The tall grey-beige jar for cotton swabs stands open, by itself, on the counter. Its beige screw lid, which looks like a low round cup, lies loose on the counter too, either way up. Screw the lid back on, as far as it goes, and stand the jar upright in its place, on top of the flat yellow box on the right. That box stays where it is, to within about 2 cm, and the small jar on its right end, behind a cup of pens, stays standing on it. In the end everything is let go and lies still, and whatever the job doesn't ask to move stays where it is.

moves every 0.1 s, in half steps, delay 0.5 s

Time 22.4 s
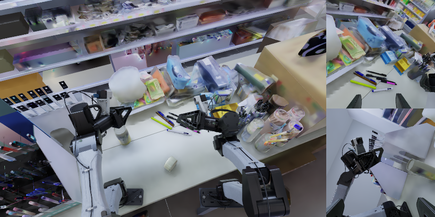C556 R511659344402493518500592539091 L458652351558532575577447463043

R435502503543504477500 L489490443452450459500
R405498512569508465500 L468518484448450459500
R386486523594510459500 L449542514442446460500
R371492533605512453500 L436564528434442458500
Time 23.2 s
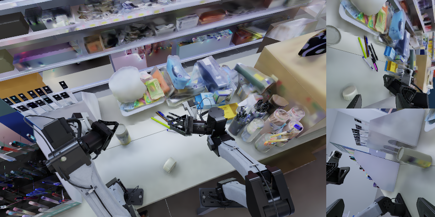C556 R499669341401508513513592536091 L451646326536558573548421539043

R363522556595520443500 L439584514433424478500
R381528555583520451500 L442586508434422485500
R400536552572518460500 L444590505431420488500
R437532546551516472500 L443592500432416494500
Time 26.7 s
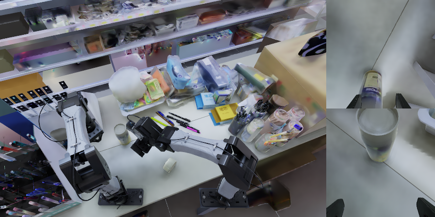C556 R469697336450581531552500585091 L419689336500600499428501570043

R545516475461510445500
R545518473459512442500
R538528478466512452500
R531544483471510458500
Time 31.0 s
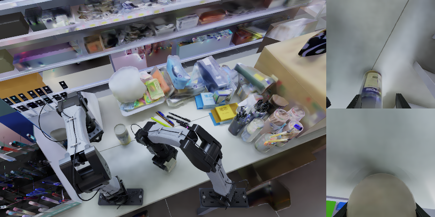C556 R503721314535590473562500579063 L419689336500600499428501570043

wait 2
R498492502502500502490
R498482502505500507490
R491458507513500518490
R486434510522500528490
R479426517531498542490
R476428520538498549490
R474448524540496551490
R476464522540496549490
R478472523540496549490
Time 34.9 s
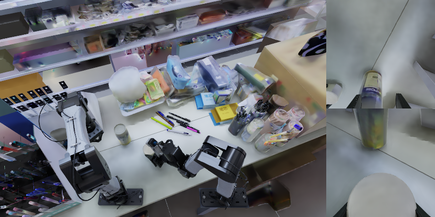C556 R476721334425547547554501584063 L419689336500600499428501570043

hold
R500500500
R500504500
R500512500
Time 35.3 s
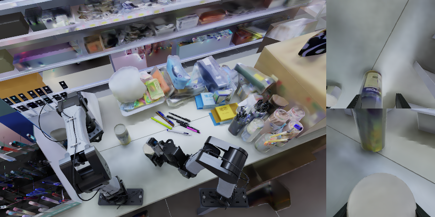C556 R476719335425545549554500584063 L419689336500600499428501570043

R502522498
R505536497497500495490
R507550495493500491490
R507548495493500491490 L514496500500510500500
R505538495495500493490 L526494500500520500500
R505532495495500493490 L556484495500546500540
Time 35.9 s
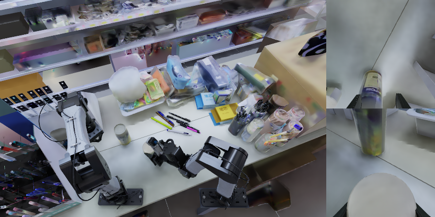C556 R475717335424542550555500584063 L419689336500600499428501570043

R505530495495500493490 L579476487500568500540
R505528495495500493530 L593470477502584500530
R505528495495500493530 L594468471504590501511
R510520491495500493521 L591472465504594501505
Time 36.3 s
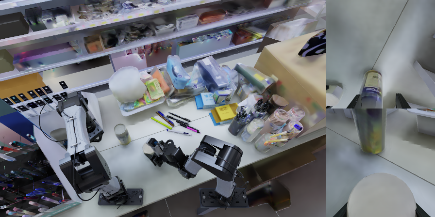C556 R475720335424542550555500584063 L421689336500600499431501572043

R514504490497500495500 L587476464504596501500
R526474480 L583492480502596500500
R535438475 L582506496502596500500
R546410467505498507500 L585524511500596500500
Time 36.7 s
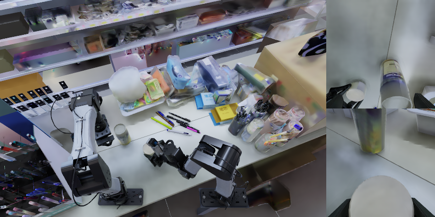C556 R475720335424542550555500584081 L433686335501600498459502591089

R555406461505498509500 L587534523500598500500
R564418456503498507500 L594544522498598502500
R564424456505498507500 L599548515498598502500
R546438467505498509500 L586558507500586502500
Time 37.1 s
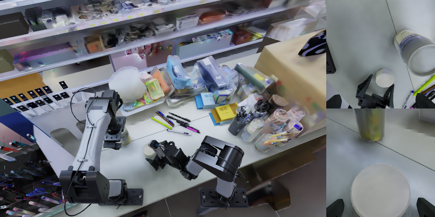C556 R480722333427548548555500584092 L449683331500600499510501600092

R530454477505498507500 L573568502500572502500
R515480486 L543588495498548502500
R505494493 L521602494498528502500
R501500496 L503586492495514503500
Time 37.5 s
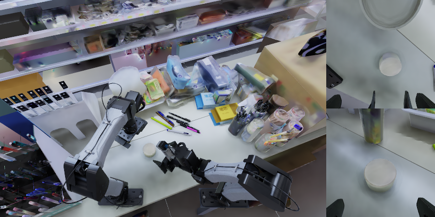C556 R491710326427548548555500583092 L465689334500600499559500581092

R501504496 L499562492495508503500
R501502496 L501532496
R501502496 L502514498
R501502496 L504504501
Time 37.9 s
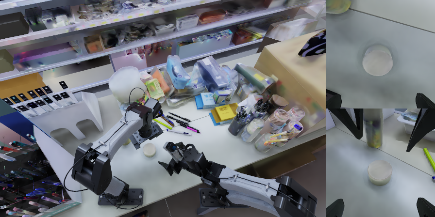C556 R496702322425544549555500583092 L476701336501600501583499556092

L504502501
L504502501
L504502501
hold
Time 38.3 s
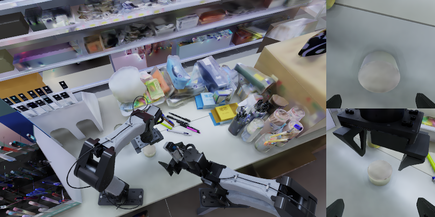C556 R496702322425544549555500583092 L476711334500600498585501552092

hold
hold
hold
L498510502
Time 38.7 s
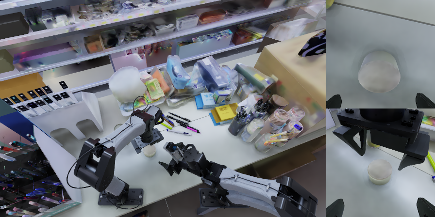C556 R496702322425544549555500584092 L476711334500600498585501552092

L498518502
L496532497
L496536497
L494534497
L496522497
L496518499
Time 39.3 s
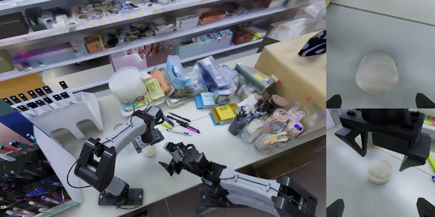C556 R496702322425544549555500584092 L477713335500600499586500551092

L496516499
L496518499
L496518499
L496514499
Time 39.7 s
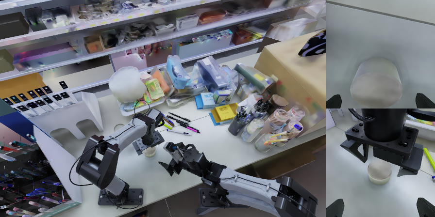C556 R496702322425544549555500584092 L477718334500600499586501551092

L496512499
L496510499
L498508500
L496504499
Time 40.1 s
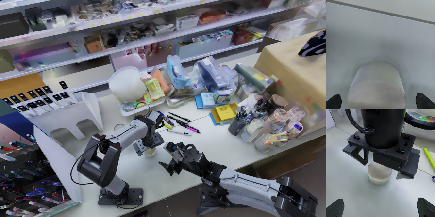C556 R496702322425544549555500584092 L477722334500600499586500551092

hold
hold
L498500502500498500460
L498500502500498500460
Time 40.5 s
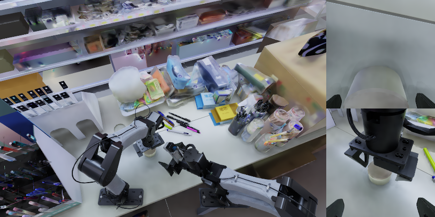C556 R496702322425544549555500584092 L477723334500600499586501551092

L498500502500498500470
L498500502500500500480
L498500500500500500480
L500500500500500500480
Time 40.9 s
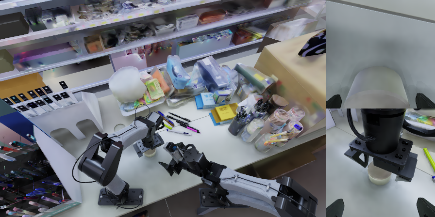C556 R496702322425544549555500584092 L477723334500600499586501551082

hold
hold
hold
hold
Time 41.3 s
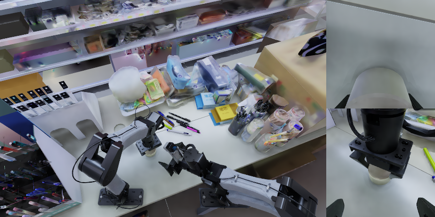C556 R496702322425544549555500584092 L477724334500600498586501551063

L500486500
L500472500
L500434502
L504398511507498497490
L493376517513482494490
L476372510515466492490
L445388487513440494490
L430400472513422496490
L423410454513410498490
L426416447513406498490
